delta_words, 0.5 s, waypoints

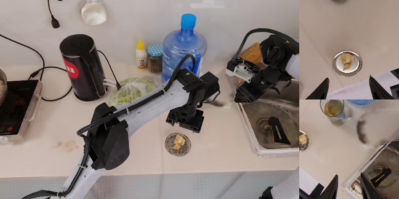R 321 552 469, -23 94 24, 72 0 69, 37. L 120 622 387, 7 99 10, 92 -3 -39, 69. Camera 725, 0 77 64, 100 0 0

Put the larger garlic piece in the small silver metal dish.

R right 0 tipaway 0 open 1 L down 8 tipnear 1 tipleft 1 open 1
